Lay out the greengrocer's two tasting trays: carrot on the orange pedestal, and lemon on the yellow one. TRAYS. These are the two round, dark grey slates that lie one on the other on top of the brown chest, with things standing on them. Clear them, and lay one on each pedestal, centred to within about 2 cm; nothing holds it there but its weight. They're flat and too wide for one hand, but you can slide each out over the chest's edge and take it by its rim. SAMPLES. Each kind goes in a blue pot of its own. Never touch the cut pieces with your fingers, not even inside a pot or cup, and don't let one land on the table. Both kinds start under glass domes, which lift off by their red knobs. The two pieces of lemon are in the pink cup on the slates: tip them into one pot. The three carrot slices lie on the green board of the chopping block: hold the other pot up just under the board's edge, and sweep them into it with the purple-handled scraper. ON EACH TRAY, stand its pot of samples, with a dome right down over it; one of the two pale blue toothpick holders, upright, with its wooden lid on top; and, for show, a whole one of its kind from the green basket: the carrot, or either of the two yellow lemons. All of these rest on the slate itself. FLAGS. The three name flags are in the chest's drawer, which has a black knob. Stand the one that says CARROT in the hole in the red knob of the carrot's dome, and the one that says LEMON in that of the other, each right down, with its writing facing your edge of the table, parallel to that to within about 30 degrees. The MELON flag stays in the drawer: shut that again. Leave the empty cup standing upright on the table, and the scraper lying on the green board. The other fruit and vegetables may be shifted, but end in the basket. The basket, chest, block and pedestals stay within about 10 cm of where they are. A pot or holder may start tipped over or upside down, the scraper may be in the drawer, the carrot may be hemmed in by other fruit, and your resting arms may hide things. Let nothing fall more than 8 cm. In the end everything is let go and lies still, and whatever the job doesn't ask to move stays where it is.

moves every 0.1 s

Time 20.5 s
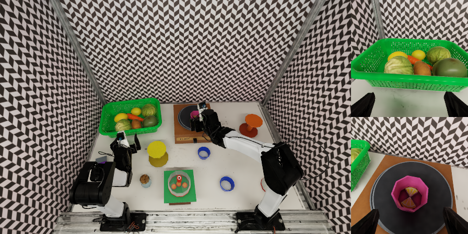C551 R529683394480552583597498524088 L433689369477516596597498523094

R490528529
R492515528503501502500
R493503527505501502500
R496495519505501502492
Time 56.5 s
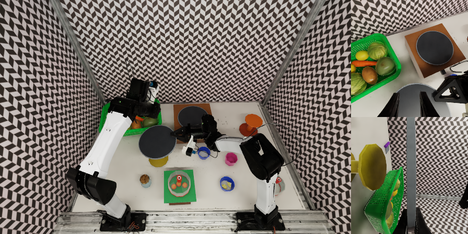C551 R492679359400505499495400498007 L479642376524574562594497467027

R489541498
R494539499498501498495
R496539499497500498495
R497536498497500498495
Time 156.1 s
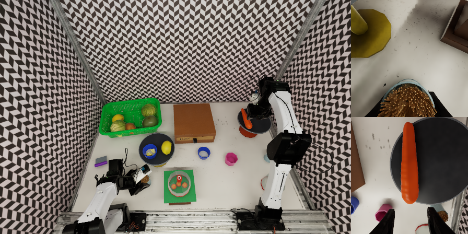C551 R601678388503598517600497500044 L463714319554577534553500415048

L500479502
L500477502
L500478500
L501479498
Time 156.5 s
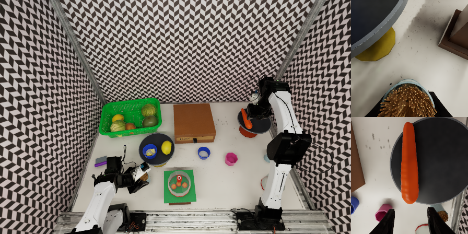C551 R601678388503598517600497500044 L463708320553577535553502415048

L501479498
L501485498
L500490499
L500494499
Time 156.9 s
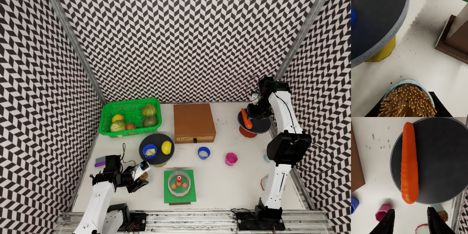C551 R601678388503598517600497500044 L463705319554577534553500415048

L500495500
L500494502
L500494503
L500494503
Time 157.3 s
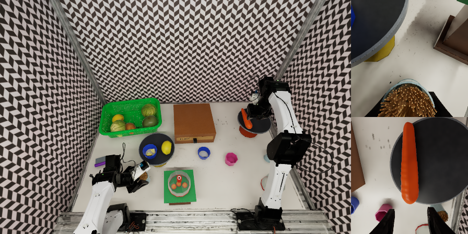C551 R601678388503598517600497500044 L463704319554577534553500415048

L500496502
hold
hold
hold
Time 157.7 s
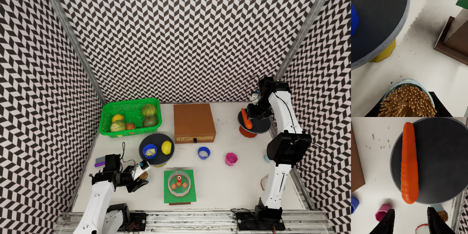C551 R601678388503598517600497500044 L463703319554577534553500415048

L501480499
L502461497
L504441502501495500490
L505435504498489499490
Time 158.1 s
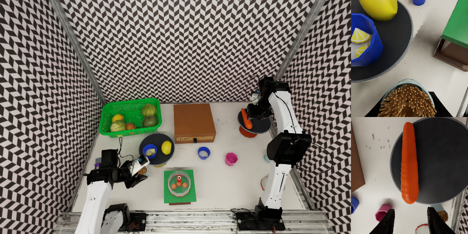C551 R601678388503598517600497500044 L464688321553575539554506416048

L506440514495480499490
L504446524493473498490
L503460536493471498490
L501473545494469499490
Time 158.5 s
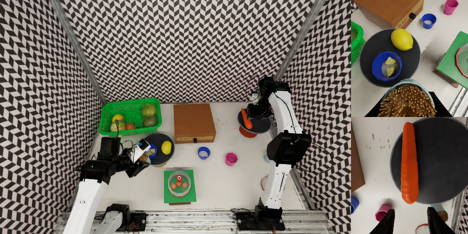C551 R601678388503598517600497500044 L468669328547575547567504426048

L500486550495472499490
L501489552499474500490
L501491554502477500490
L503490553505480500490
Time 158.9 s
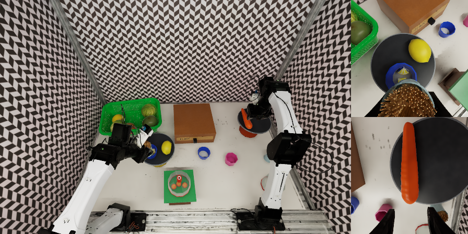C551 R601678388503598517600497500044 L470668341536579549581500441048

L504494551506484499490
L504497549506487499490
L505499546506491499490
L506500544506494499490
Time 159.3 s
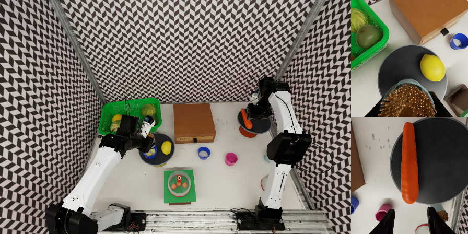C551 R601678388503598517600497500044 L471669353530580552587500450048

L507501541507496500490
L507502537507497500490
L506504532507497500490
L505505529506498499490
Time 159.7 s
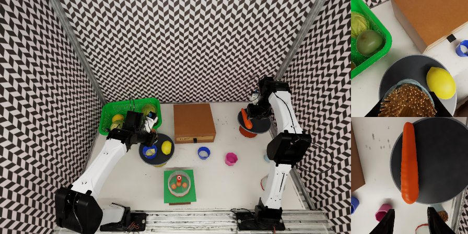C551 R601678388503598517600497500044 L473673360529579553587500451048

L504507526506498499490
L504510524506498500490
L503512519505498500490
L501517514504498500490
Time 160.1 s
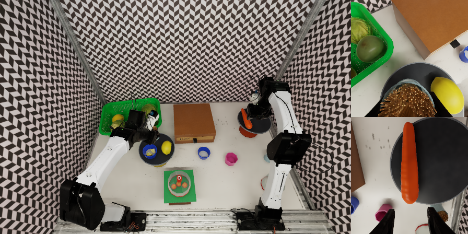C551 R601678388503598517600497500044 L474675365530578555588501452048

L500521509503498500490
L499523508503498500490
L500521508503498500490
L500518509503498500490
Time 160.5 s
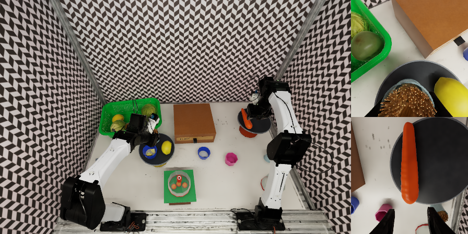C551 R601678388503598517600497500044 L474680365530578555588501452048

L500517509503499501490
L499516509503499501490
L499513508503499501490
L499510507503499501490
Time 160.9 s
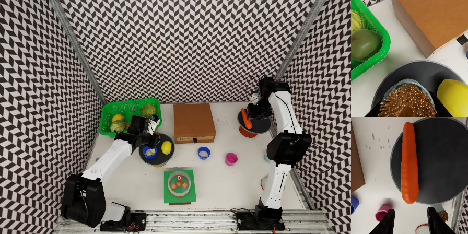C551 R601678388503598517600497500044 L474683365530578556588501452048

L499507507503499501490
L499506506
L498507505
L498507505
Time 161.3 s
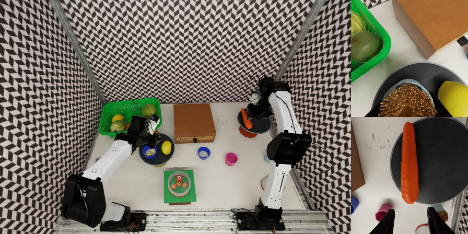C551 R601678388503598517600497500044 L475684366530577557588501452048

L498506504
L499503503
L499501502
hold
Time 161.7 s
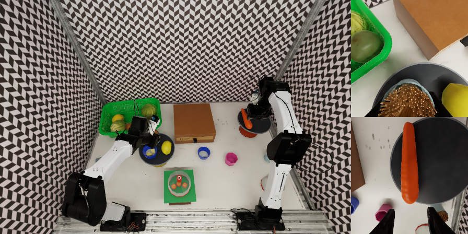C551 R601678388503598517600497500044 L474685367529576558588502453048

hold
hold
hold
L500501499499500500518
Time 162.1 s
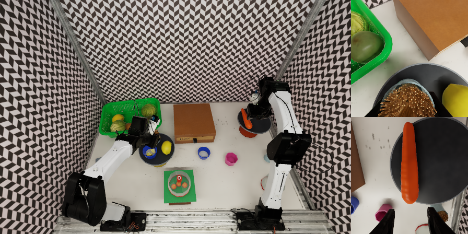C551 R601678388503598517600497500044 L474685367529576558588502453048

L500500499499500500518
L500500499499500500517
hold
hold
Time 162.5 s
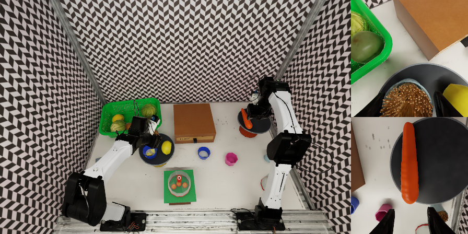C551 R601678388503598517600497500044 L474685367529576558588502453065

hold
L496491494
L493481488
L491470484
L491459482
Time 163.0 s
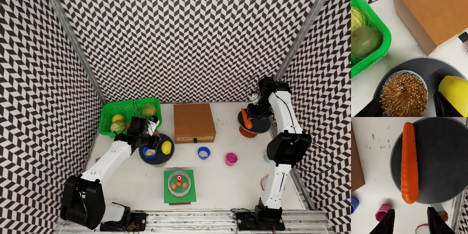C551 R601678388503598517600497500044 L473682364529578556588502453065

L495456477503500499500
L499459470
L509463458
L518464450
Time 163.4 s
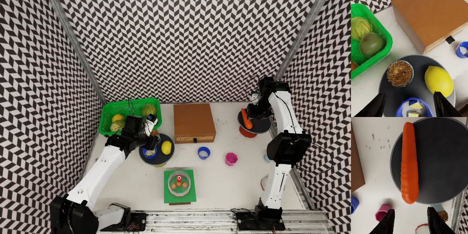C551 R601678388503598517600497500044 L475670355530576558587503451065

L525465442498499499487
L525467440497496499487
L523473438497494500493
L520477437497492500500
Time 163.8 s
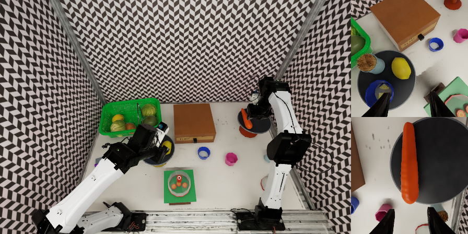C551 R601678388503598517600497500044 L489659335535576555583502444053

L515484438497490501500
L510486442497487500500
L505488445499486500500
L503490448499485500500
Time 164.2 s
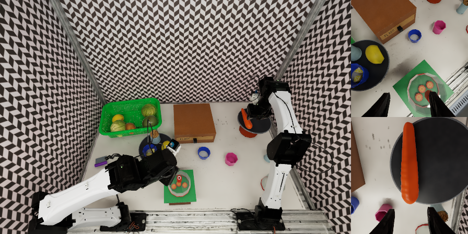C551 R601678388503598517600497500044 L499655312537578551581500442053

L500493452500485501500
L498494456501485501500
L491495476502485500500
L487495496503486499500
